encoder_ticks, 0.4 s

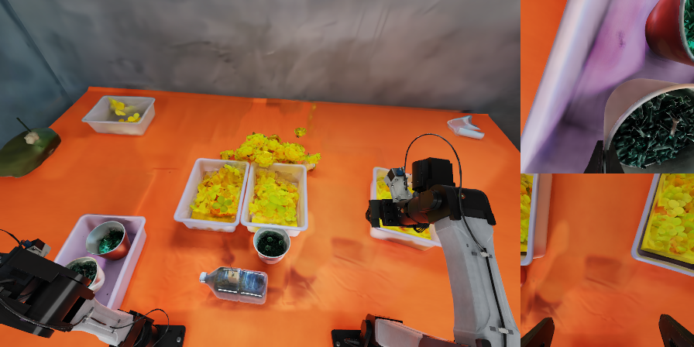R joints -8 71 85 -78 -4 -8, 263 -337 277, 44 1 -90, 1 -100 0, 92. L joints 75 94 71 -68 14 50, 112 575 110, 23 -8 -97, 40 -90 17, 5. Camera -88 15 834, 66 -1 -75, 2 -100 3
1953,2860,3020,1157,2004,1957,92,2901,3122,2854,1280,2208,2621,5

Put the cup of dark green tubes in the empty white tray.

1953,2860,3020,1157,2004,1957,92,2901,3150,2789,1335,2211,2621,3
